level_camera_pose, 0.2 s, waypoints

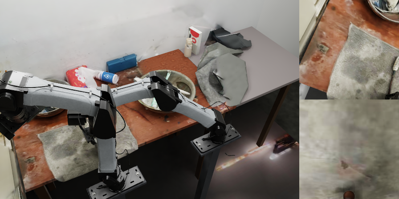R -211 977 709, -8 100 2, -87 -6 -49, 21. L -401 697 601, -26 83 49, 64 -24 73, 92. Camera 1007, 0 71 70, 100 0 0
R447744427492600502413494451021 L400674400474583549564476573092

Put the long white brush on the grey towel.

R446733427488599502413490451021
